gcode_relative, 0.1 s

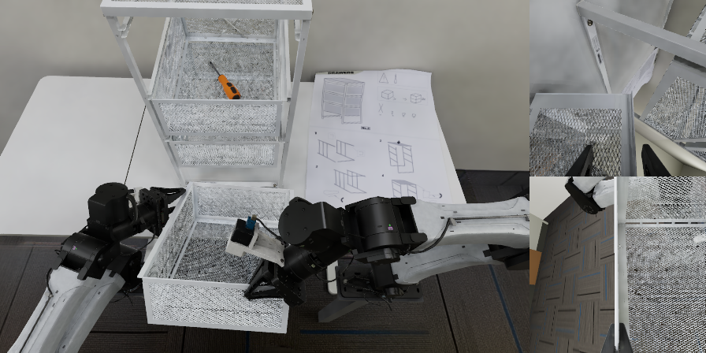R -71 4 267, -36 71 -60, 83 -5 -56, 3. L 166 188 122, 64 -61 -47, 56 -5 83, 45. Camera -166 -11 828, 50 -1 -87, 2 -100 2

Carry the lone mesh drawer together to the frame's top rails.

T1 G91 G1 X0.2 Y-0.2 Z-1.5 A-0.8 B0.2 C0.4 S0.0
T2 G91 G1 X2.0 Y0.0 Z3.7 A-0.2 B-1.0 C0.2 S0.0
